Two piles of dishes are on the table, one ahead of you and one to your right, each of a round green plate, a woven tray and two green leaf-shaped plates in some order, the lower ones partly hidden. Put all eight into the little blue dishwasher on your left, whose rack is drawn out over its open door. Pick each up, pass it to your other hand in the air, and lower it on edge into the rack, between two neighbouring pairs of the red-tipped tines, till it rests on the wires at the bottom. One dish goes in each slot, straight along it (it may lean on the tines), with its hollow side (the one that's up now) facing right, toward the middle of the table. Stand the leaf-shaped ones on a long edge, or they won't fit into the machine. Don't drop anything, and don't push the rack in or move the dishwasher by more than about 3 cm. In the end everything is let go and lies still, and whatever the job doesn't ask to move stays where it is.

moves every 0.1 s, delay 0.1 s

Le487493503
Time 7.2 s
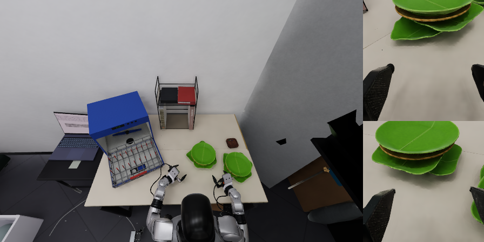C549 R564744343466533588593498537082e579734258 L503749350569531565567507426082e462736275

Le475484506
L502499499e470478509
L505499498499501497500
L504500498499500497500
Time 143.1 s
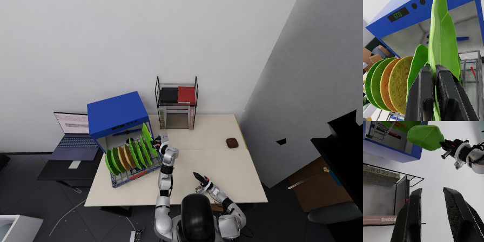C549 R521733339420464548503418443023e579731279 L454690371422524558561550561005e479695311

L504487500504500503497
L505486500504501503497
L505486499504501503497
L504487499504501504497
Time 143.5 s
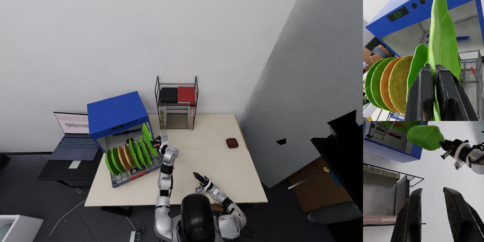C549 R521733339420464548503418443023e579731279 L454690371422525558561550561004e479695311

L504487499504501504497
L504487500503500503497
L504487500503500503497
L504487500503500503497
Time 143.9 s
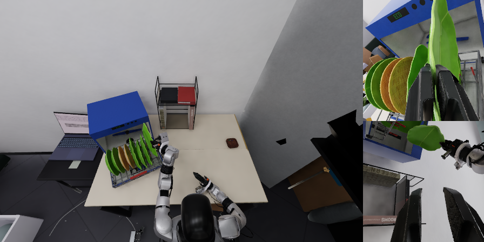C549 R521733339420464548503418443023e579731279 L454690371422524558561550561004e479695311

L504487500504500503497
L504487499504500503497
L504486499504500503497
L504486499504501504497
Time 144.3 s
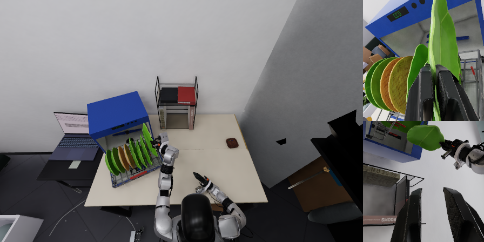C549 R521733339420464548503418443023e579731279 L454690371422525558561550561004e479695311

L505487500504501504497
L505487500504501503497
L504487500503500503497
L504487500503500503497
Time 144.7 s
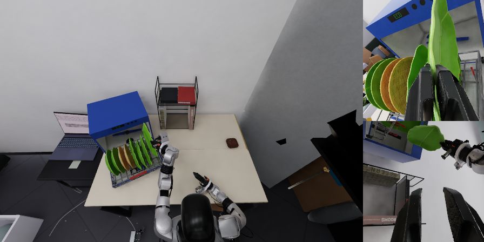C549 R521733339420464548503418443023e579731279 L454690371422524558561550561004e479695311

L504487499503500503497
L504486499504500503497
L504486499504501503497
L505486500504501503497
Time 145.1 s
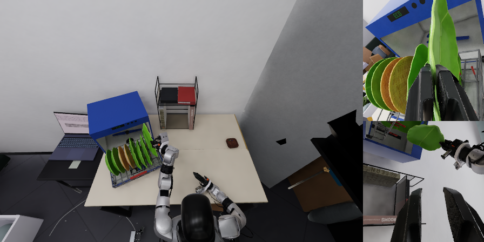C549 R521733339420464548503418443023e579731279 L454690371422525558561550561004e479695311

L505487500504501503497
L504488500503500503497
L504488500504500503497
L504488499503500503497
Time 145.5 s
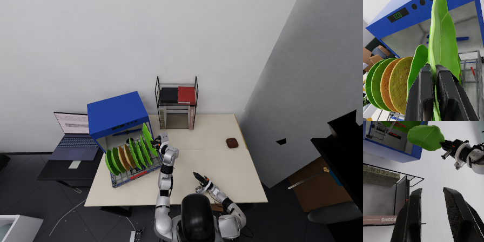C549 R521733339420464548503418443023e579731279 L454690371422524558561550561004e479695311

L504486499504500503497
L504487499504500504497
L504487500504501503497
L504487500504501503497
L505487500503501503497
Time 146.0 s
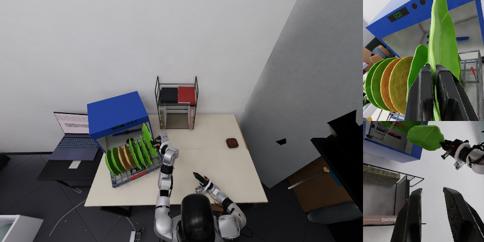C549 R521733339420464548503418443023e579731279 L454690371422524558561550561004e479695311

L504487499503500503497
L504487499503500504497
L504487499504500504497
L504486499504500503497
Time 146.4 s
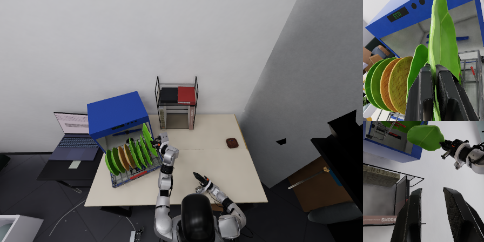C549 R521733339420464548503418443023e579731279 L454690371422524558561550561004e479695311

L504487499504500503497
L504487500503500503497
L504487500504500503497
L503493502502503502497
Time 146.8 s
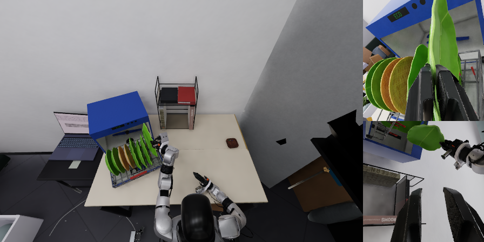C549 R521733339420464548503418443023e579731279 L454690371422524558561550561004e479695311

L501498504501506501497
L500505505499507500497
L502509507498508499497
L504512508498506499497
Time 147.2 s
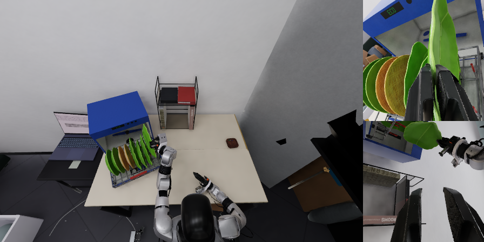C549 R521733339420464548503418443023e579731279 L452694372425528560565550557004e476697311

L504512508498504499497
L504513508499502499497
L503514508498501498497
L502514507499501498497
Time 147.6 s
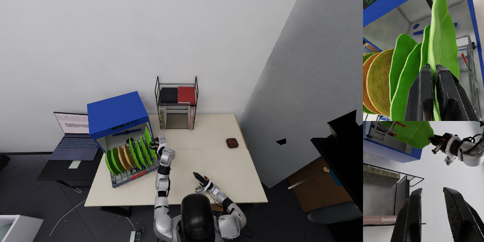C549 R521733339420464548503418443023e579731279 L452703374429536561570550551004e475699311

L501514506499501498497
L500512505500501498497
L499512505499500498497
L500508504
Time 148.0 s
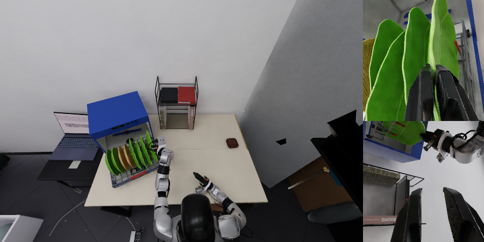C549 R521733339420464548503418443023e579731279 L451712375432544559573548549004e475701310

L500505503500500500497
L502498503501501501524
L503497502500502502524
L503494502501501503517
